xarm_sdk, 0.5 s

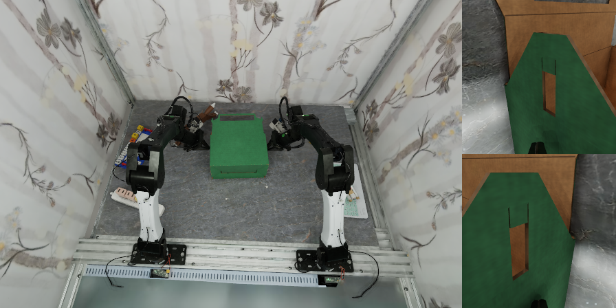R 443 -104 59, -3 66 -75, 8 -74 -66, 0. L 433 160 69, 8 -67 -74, 0 -74 67, 0. Camera -122 33 974, 50 2 -86, 4 -100 0
right.set_servo_cartesian([443.4, -104.0, 58.7, -138.4, -1.8, 4.7])
right.set_gripper_position(0)
left.set_servo_cartesian([433.1, 159.5, 69.0, 138.0, -3.3, 2.9])
left.set_gripper_position(0)

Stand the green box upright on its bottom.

right.set_servo_cartesian([446.2, -90.5, 71.8, -136.0, -3.6, 5.0])
left.set_servo_cartesian([432.1, 141.7, 73.3, 135.4, -3.8, 1.3])
